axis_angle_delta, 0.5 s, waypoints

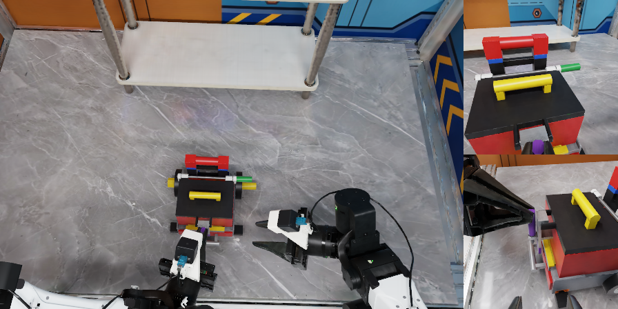R 158 -108 126, 17 92 -34, 98 -17 1, 35. L 154 4 129, 95 -25 -18, -25 -97 0, 9. Camera -43 -40 890, 43 -1 -90, 2 -100 2

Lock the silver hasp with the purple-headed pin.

right position: 0.0 0.0 -0.1; rotation: -0.05 0.83 -0.56 0.7; gripper: 3.6
left position: 0.0 0.0 -0.2; rotation: -0.23 0.60 0.76 0.5; gripper: 0.0
